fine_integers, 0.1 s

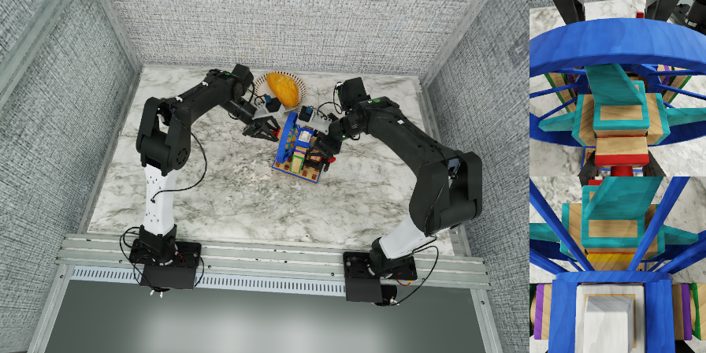R 317 -105 150, 16 53 -83, 96 -27 1, 66. L 343 6 148, -27 -81 -52, -96 29 3, 31. Camera -173 11 865, 46 3 -89, 6 -100 0
31650,-10518,15049,-21647,-16396,-6668,6574,34328,559,14786,13270,-17555,7087,3064

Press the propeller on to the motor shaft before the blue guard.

31445,-10422,15621,-21513,-16493,-6891,6567,34328,559,14786,13270,-17555,7087,0
